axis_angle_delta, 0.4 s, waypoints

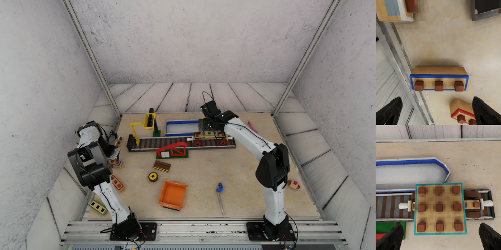R 465 -62 197, 61 2 -79, 3 -100 -1, 92. L 339 498 73, 0 1 -100, -19 -98 -1, 91. Camera -125 54 880, 66 1 -75, 0 -100 -1

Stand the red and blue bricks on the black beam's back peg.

right rotation: 0.41 0.49 0.77 0.3; gripper: 9.2
left position: -0.3 -0.1 -2.0; rotation: 0.38 -0.17 -0.91 0.1; gripper: 9.2
